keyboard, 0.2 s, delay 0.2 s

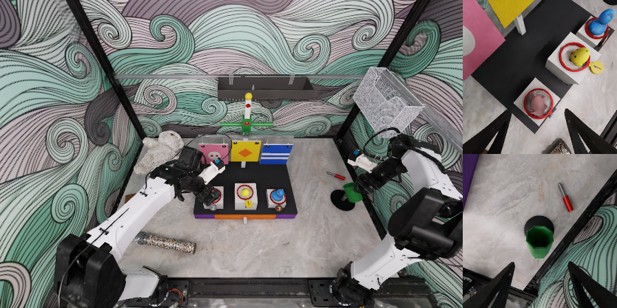R 511 639 387, -7 99 15, 85 -2 53, 84. L -75 626 362, 41 85 34, 65 -1 -76, 80. Camera 792, 0 76 65, 100 0 0

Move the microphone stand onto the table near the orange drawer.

-
